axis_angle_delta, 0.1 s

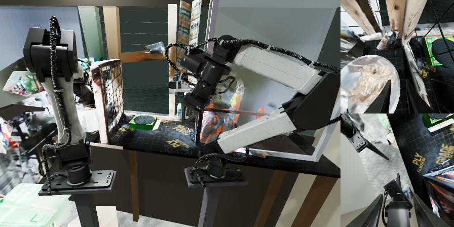R 70 -129 200, 21 30 -93, 82 -57 0, 60. L 385 276 123, 65 -21 -73, -30 -95 1, 30. Camera -415 -2 407, 92 -12 -37, -11 -99 5

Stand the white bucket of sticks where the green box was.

right position: 0.0 0.0 0.0; rotation: -0.67 0.74 -0.06 0.1; gripper: 6.0
left position: 0.0 0.0 -0.6; rotation: 0.28 -0.96 0.00 0.5; gripper: 3.0
